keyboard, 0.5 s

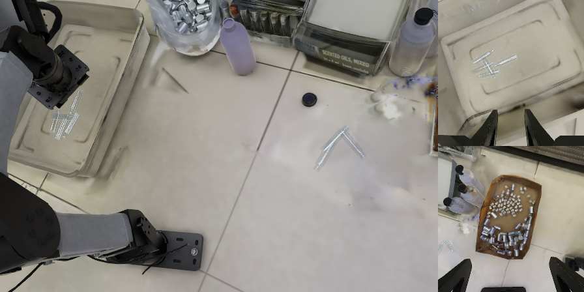R 364 386 244, 5 88 47, 99 0 -10, 92. L -460 545 345, -40 87 27, 64 5 76, 34. Camera 696, -25 91 32, 97 26 0

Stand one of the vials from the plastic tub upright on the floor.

L> a41 f55 w8 i5 q18 j5 x1
